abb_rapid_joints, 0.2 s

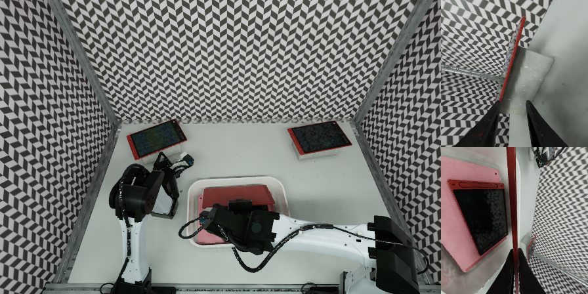R joints 72 95 72 -41 48 -33, 234 11 170, 79 4 -61, 61 4 79, 5. L joints -10 126 41 80 -27 70, 486 296 70, 95 30 -11, 0 -33 -94, 39. Camera -111 49 882, 63 2 -78, 1 -100 -2
T_ROB_R: MoveAbsJ [72.0,94.8,72.2,-41.4,47.6,-33.2], vmax, fine, tool0;
T_ROB_R: g_MoveTo 5.0;
T_ROB_L: MoveAbsJ [-10.0,125.6,41.2,79.7,-27.5,69.9], vmax, fine, tool0;
T_ROB_L: g_MoveTo 38.9;

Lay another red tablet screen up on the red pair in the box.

T_ROB_R: MoveAbsJ [69.4,96.1,67.6,-34.0,44.1,-36.7], vmax, fine, tool0;
T_ROB_R: g_MoveTo 0.0;
T_ROB_L: MoveAbsJ [-8.1,127.8,44.7,83.3,-23.2,79.5], vmax, fine, tool0;
T_ROB_L: g_MoveTo 38.2;
